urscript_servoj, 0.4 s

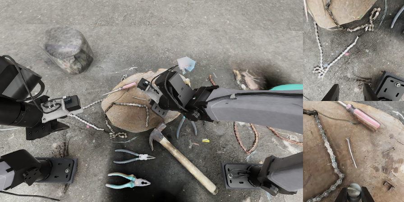R joints 53 104 56 -2 -1 -10, 262 -7 298, 36 53 -77, 88 -47 8, 21. L joints -31 56 50 -71 7 37, 144 266 390, 12 -20 -97, -93 -37 -4, 36. Camera 37 -12 808, 40 1 -92, 3 -100 0
servoj([0.9240, 1.8196, 0.9817, -0.0327, -0.0203, -0.1786]) # right
rq_move(197) # right
servoj([-0.5477, 0.9848, 0.8799, -1.2422, 0.1226, 0.6422]) # left
rq_move(156) # left

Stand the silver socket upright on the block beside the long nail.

servoj([0.9732, 1.8387, 0.8560, 0.4915, 0.1977, 0.1078]) # right
rq_move(255) # right
